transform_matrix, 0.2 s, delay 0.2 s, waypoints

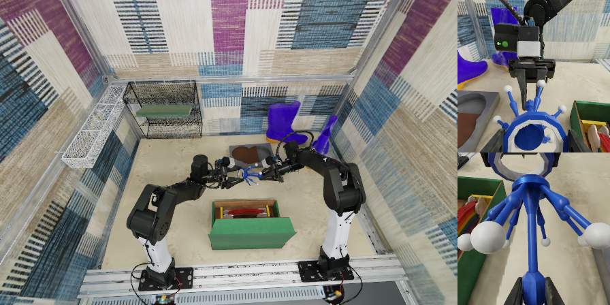R 373 -102 107, -7 89 -46, 100 9 2, 19. L 351 3 172, 12 -99 -12, -99 -12 -1, 55. Camera -104 67 878, 63 -2 -77, -4 -100 -1
right matrix: -0.058 0.996 -0.072 0.373 0.452 0.090 0.887 -0.102 0.890 0.019 -0.455 0.107; gripper: 0.019
left matrix: 0.003 -0.993 0.118 0.351 -0.116 -0.117 -0.986 0.003 0.993 -0.010 -0.115 0.172; gripper: 0.055

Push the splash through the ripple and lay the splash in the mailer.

right matrix: -0.034 0.996 -0.081 0.370 0.421 0.088 0.903 -0.104 0.906 -0.003 -0.423 0.113; gripper: 0.000
left matrix: -0.008 -0.994 0.110 0.352 -0.110 -0.109 -0.988 0.000 0.994 -0.020 -0.108 0.174; gripper: 0.030
